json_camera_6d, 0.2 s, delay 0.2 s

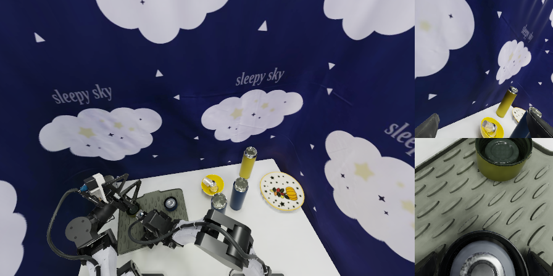R -253 406 787, -60 29 75, 47 -64 61, 90. L -268 149 610, 52 -72 46, 75 12 -66, 91. Camera 865, 0 -70 -72
{"right": {"position": [-0.253, 0.406, 0.787], "rotation": [-0.652, -0.717, -0.246, 0.468, -0.636, 0.614], "gripper": 0.090}, "left": {"position": [-0.268, 0.149, 0.610], "rotation": [-0.415, -0.686, -0.598, 0.746, 0.120, -0.656], "gripper": 0.091}}

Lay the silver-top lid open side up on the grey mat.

{"right": {"position": [-0.241, 0.384, 0.755], "rotation": [-0.644, -0.723, -0.250, 0.469, -0.632, 0.617], "gripper": 0.091}, "left": {"position": [-0.268, 0.149, 0.611], "rotation": [-0.415, -0.686, -0.598, 0.746, 0.120, -0.656], "gripper": 0.092}}
